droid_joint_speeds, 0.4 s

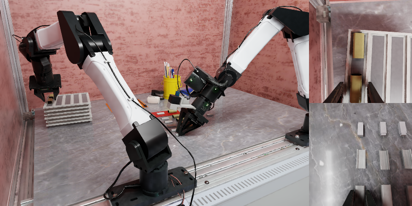R joints 55 111 57 1 -17 -20, 219 90 16, 10 63 -77, 99 -15 0, 19. L joints 24 134 122 -50 13 25, 535 487 104, 49 -4 -87, -9 -100 -1, 37. Camera -370 485 360, 85 -42 -32, -44 -90 0

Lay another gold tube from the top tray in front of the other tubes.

[-0.04, -0.22, 0.13, -0.41, -0.02, -0.05, 0.66, 0.00, 0.00, -0.01, 0.01, 0.00, 0.00, 0.59]
